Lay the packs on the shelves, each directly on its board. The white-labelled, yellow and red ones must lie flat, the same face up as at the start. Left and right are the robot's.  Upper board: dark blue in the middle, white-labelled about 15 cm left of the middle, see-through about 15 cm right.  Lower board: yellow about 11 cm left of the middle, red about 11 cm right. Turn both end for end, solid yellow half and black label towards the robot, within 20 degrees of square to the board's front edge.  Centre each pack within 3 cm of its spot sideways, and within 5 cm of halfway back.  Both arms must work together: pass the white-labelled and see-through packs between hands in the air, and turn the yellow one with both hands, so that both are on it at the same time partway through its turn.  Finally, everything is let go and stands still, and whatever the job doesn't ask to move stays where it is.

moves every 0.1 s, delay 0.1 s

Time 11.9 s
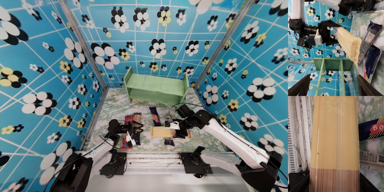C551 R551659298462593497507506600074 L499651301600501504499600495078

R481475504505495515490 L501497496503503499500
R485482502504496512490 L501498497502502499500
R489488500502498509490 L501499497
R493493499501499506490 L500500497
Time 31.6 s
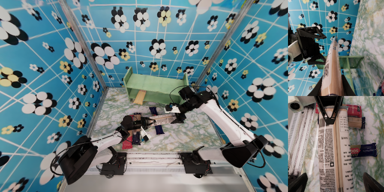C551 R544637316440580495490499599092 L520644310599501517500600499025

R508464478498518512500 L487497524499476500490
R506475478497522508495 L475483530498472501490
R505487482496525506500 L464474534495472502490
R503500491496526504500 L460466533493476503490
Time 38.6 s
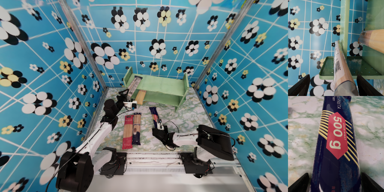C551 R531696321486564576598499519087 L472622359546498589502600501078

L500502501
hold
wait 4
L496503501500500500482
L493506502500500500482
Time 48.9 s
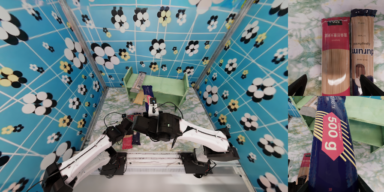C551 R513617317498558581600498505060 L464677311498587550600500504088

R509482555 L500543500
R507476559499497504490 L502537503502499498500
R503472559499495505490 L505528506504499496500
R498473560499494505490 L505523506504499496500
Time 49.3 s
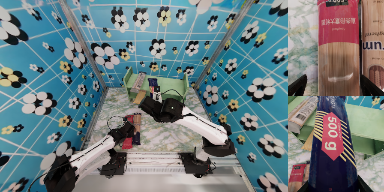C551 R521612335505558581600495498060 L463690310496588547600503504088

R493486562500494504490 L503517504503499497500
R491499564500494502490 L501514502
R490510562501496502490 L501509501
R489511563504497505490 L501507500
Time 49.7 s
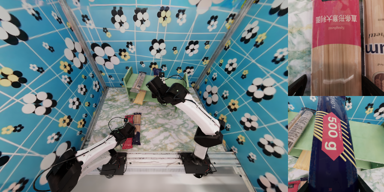C551 R528608355510557581600494492060 L463694311497587549600501504088

R486514556504497508490 L501506499
R484516550504497510490 L500506498
R480522536500496510490 L500506498
R477530526497494510490 L500506498
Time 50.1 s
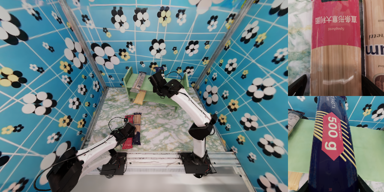C551 R533614370516557581599491487060 L464694312497587550600501505088

R475530517496493510490 L500505498
R474527513496492510490 L500504498
R475515511498493512490 L500502498
R476505511501494512490 L501502498
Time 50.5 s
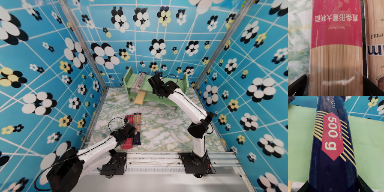C551 R533625373517563576599488488060 L463695312497586551600500505088

R478501511502495512490 L501501498
R479501511502495511490 L501501498
R480501511502495511490
R480501510502496510490
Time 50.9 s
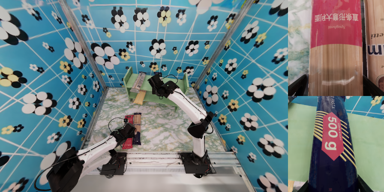C551 R532625373515564575599490489060 L464696311498586551600500505088

R479500510502495510490
R479500510502495510490
R480499509502496510490
R484497508503497508490
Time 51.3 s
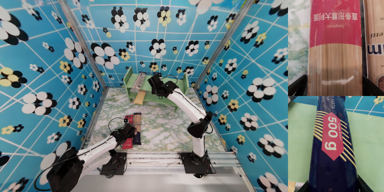C551 R530627374512565575599492490060 L464696311498586550600499505088

R489494506503498507490
R493494503502498504490
R496495502502499503490
R499496501
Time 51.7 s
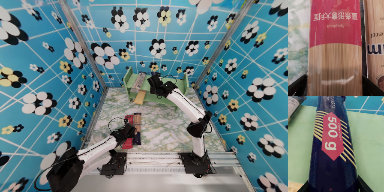C551 R527627375507565576600498493060 L464696311498587550600499505088

R501496501
R502497500
R502498499
R502498499
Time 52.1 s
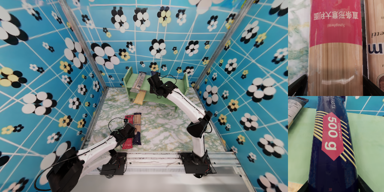C551 R526626376506564577600500493060 L464696311498587550600500505088

R502499499500500499534 L500500501500500500464
R502499499500500499534 L500500501500500500464
R502499498500500499526 L499500501500500501476
R504506494496499497500 L499499501501500501480
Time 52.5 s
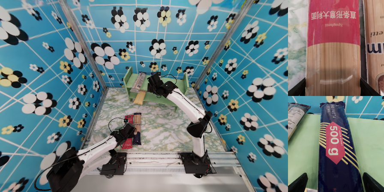C551 R525623378505560580600503492092 L464696311499587550600499504073

R504513492493499495500 L499499501501500501480
R503517492492499495500 L499499501500500501480
R502511485494499495500 L499492501
R501506479497499495500 L499484501
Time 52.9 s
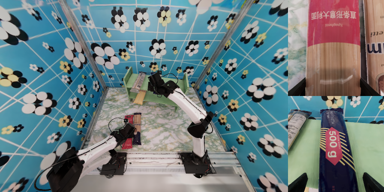C551 R526621377505559581600503491092 L464696311499587550600499504073

R500488462502497495500 L501460501501501500490
R498470444508495495500 L503437503502502499490
R499464438512486491494 L521426510504512497490
R503467442514478487494 L536425516506522497490
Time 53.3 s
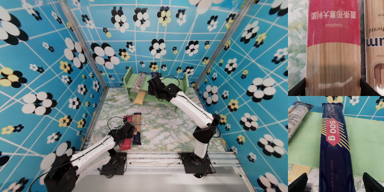C551 R526618365504558582600498496091 L463688309497589545600502503073

R507483457513473481491 L545444515505531498490
R504495469512470479495 L548461513504537498490
R500507476512467477494 L548471513504539498490
R495514477512464477500 L549470516505540496490
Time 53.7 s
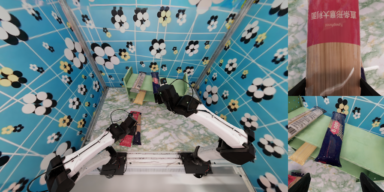C551 R532611349492547588596482519082 L473675311509590543597502476073

R494519477514462478495 L549465520507541493490
R496519479516461480500 L547461523509542491490
R498522480519461482500 L539461525509542490490
R498523480521461484500 L534461524510543490490
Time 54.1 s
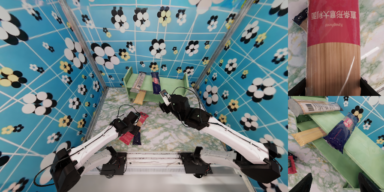C551 R537618340473542587579458545077 L482673312521593531582501442073

R497526480523460485500 L528461522510545490490
R496527479524459486500 L524461519509546490490
R494527478526458487500 L520460516509547489490
R492527475528458488500 L518459514508547489490
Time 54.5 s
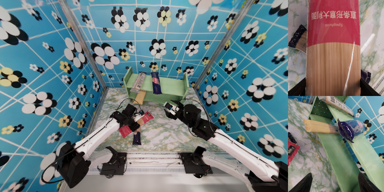C551 R543630335453533582554438557077 L485668318533592520556498417073

R487525473530457490500 L516457510508548489490
R484523470531457491500 L514457507507548488490
R479519469532457492500 L512459504506545488490
R477516467533457493500 L510461500504541488490
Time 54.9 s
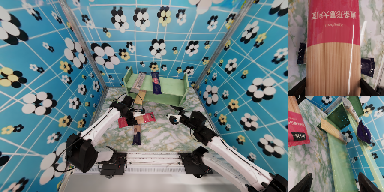C551 R546641330432523570528420554077 L485661322539592506519498402073

R472513466535458494500 L511467496503533488490
R469512466536460495500 L512471494502525488490
R468510466535463496500 L512476492501516488490
R470507468534467498500 L512478493501510489490
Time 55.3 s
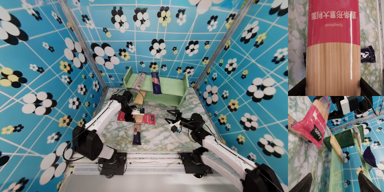C551 R540647324413512548507406535077 L484657324541591495490499401073

R475504470531472500500 L513479496501506489490
R478502472527475501500 L514479498501504489490
R485502476520481502500 L514479500502503488490
R489503479514485501500 L515480500501502488490
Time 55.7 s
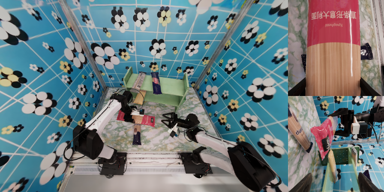C551 R533649320404503528500400510077 L484656322540591492484498401073

R493504482509489501500 L514482500501501489490
R495506485504492500500 L511486498500501491490
R497509488500494499500 L508491497500501493490
R497512489498494498500 L505494497500500496490
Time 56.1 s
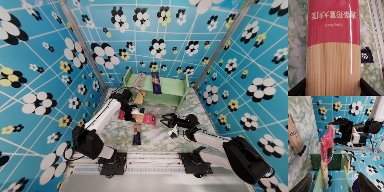C551 R531647318403498522501400497077 L486653323546588493483501401073

R498513489497495498500 L503496498
R498513490496495498500 L501497499
R498511491496496499500 L500497499
R498507495497497499500 L500498499
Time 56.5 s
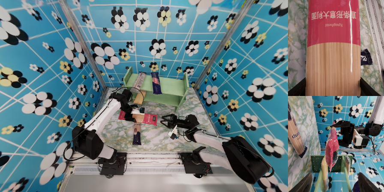C551 R531649316402499520501400498077 L487652323548587492483501402073

R499504497
hold
hold
L500502500
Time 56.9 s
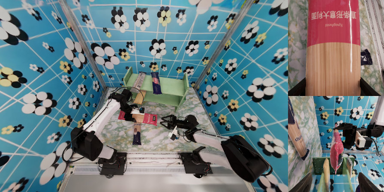C551 R531650315402500517500400499077 L487651322549587493483502401073

L500502500
R493500502 L500502500
R486500503 L499502500
R469499507500501500491 L499502500
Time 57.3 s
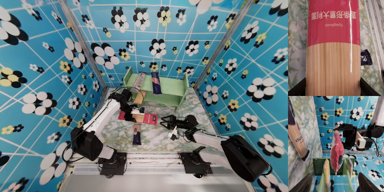C551 R530651314401500516500400500077 L487651322549587493483501401073

R457494514501503501490 L499502500
R454489518503505502490 L500502500
R458487521504507502495 L499502500
R472487520503507502500 L499502500
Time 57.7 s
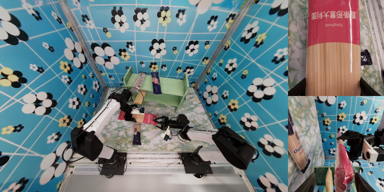C551 R516653313401503511498400503064 L487651322549587493483501401073

R481488518503507502500
R491491514502506502460
R495494510502505502460
R497494509502504502460
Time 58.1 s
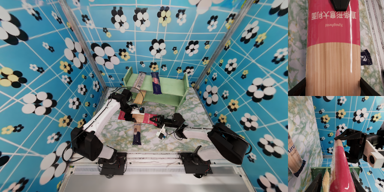C551 R510651316401501514499400501036 L487651322549587493484501401073

R499498508500503500472
R499497508500503500475
R499497508500503500475
R499497508500503500475
R499497508500503500490 L501500500499500499521
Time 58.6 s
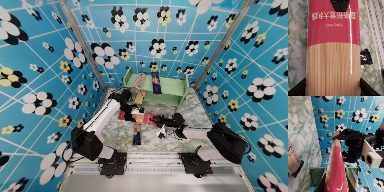C551 R510650316401501514499400500025 L487652323548587493484501401073

R499497507500503500490 L501500500499500499521
R500497506500503501490 L502500499499501499517
R500489502504501503490
R499472498510498508490 L497504501500500503500
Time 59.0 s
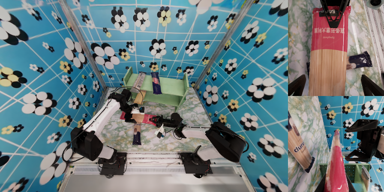C551 R510658319403511520491401511025 L488651322552585492484501401093

R498464495513496511490 L496504501501500504500
R498464495513496511490 L496501502500500502500
R498464495513496511490 L496497502500500499500
R498467496512496510490 L496487502499500493500
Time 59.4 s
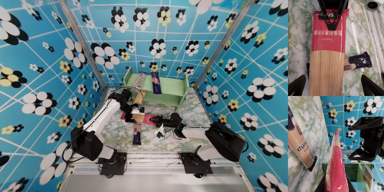C551 R510658319403511520491401511025 L488650322552585492483502401093

R499472497511497508490 L497478500497500487500
R500480502508502506490 L498466498496497481500
R502488507506507504490 L501458494495495476500
R508493515503517502490 L502457487496489478500
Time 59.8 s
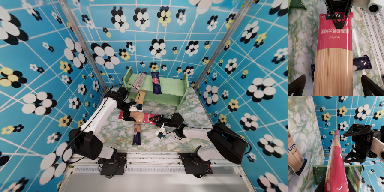C551 R510651318401503517498400503025 L487644324562578494486503401093

R513498521502525501490 L502456482498483481500
R526496515500532500490 L502463480499478487494
R537496507499536500490 L500474483498474491494
R544495497498535500490 L500489493496471495495
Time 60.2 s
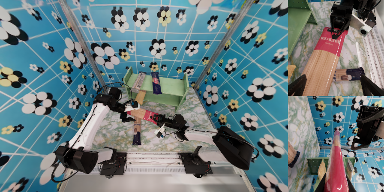C551 R513646319406498533501400498025 L487631318574567505501506400089

R546495493498533499490 L499498500495470498500
R551503497496533498490 L498506506495468502500
R556513502494535496490 L496509511496465504500
R560530518490539493490 L494512514496463506500
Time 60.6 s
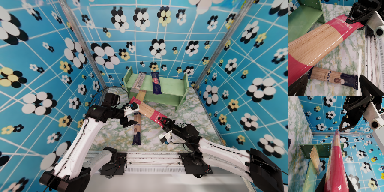C551 R525636312417489554508401493025 L488628313573565520525502403086

R561544532487541491490 L492514517497462506500
R552551549486543490490 L491516520497461506500
R543551556487542490490 L490518521497460506500
R532539560490541493490 L489519522497459506500
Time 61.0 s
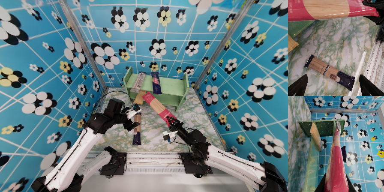C551 R539639317437493578506400495025 L488633312561572535550500413086

R530528562494542497490 L488519522498459506500
R527508564499543501490 L487523522498459505500
R520480564508541507490 L487526522498459505500
R515471565511540509490 L488532522498459504500
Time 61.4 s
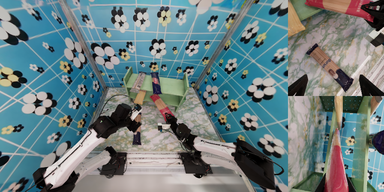C551 R544656335467512594490401509025 L488639312543578545573499431086

R516481563510540508490 L488536521498459504500
R518497555507538505490 L488542521498459502500
R519511548503536502490 L489547521499460501500
R519525532501529500490 L490552520499462500500
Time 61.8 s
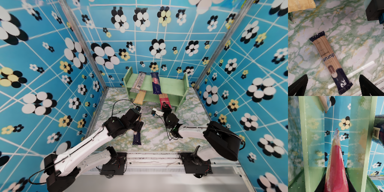C551 R543650358502501600500400501025 L486654314520585548592500462086

R518534519500522499490 L492553519500465500500
R516537507499515498490 L494545519502469499500
R513537501498510498490 L495537518503473498500
R511527500498508498490 L496524516505479498500
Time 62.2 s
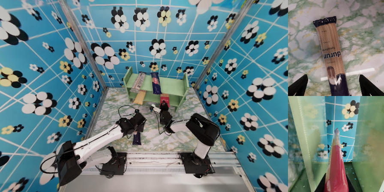C551 R545657363516500599500400500025 L485670316506589545599501485086

R510521499499506499490 L496516514506484498500
R510517498498506498490 L495508512507489500500
R509516498498505497490 L494505510506492501500
R509517498496505496490 L493503509506494502500
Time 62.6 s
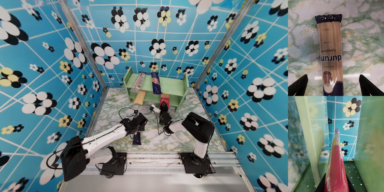C551 R545659363517498599502400498025 L486674318504589546600497497086

R509519499496505496490 L492503508505495503500
R509520499495505495490 L491504507505495504500
R508520499495505495490 L491504507504495504500
R507518499495504495490 L492503506504496504500
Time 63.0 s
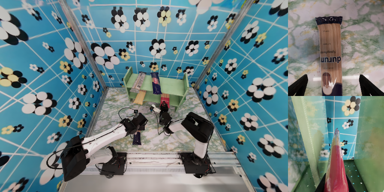C551 R546659363518498598503400497025 L486675318503588547600497499086

R506513499496503496490 L495501504503498502500
R505508499497502497490 L496499503
R503506499498501497490 L498499502
R501506498498500497490
